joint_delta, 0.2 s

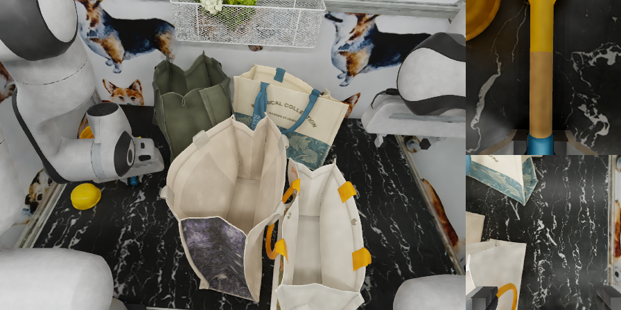R joints -1 -38 0 -158 -1 120 45, 329 -309 316, -1 0 -100, 0 -100 0, 78. L joints 4 25 1 -151 -6 175 37, 401 343 11, -2 -1 -100, 32 -95 0, 18. Camera -67 31 717, 64 1 -77, 5 -100 3

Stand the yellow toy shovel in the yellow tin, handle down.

L500500500500500499500495
